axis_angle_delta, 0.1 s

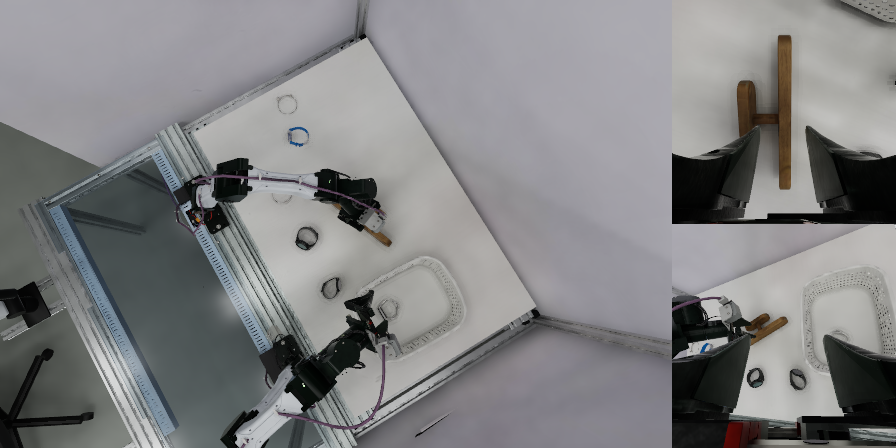R 302 -240 351, 93 9 -36, -6 -93 -37, 85. L 416 -2 101, 24 -61 -75, -93 -37 0, 52. Camera 246 -106 1397, 7 10 -99, 86 -51 1

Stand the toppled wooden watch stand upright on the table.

right position: 0.0 0.0 0.0
left position: -0.1 0.1 -1.6; rotation: -1.00 0.01 0.01 1.0; gripper: 5.2
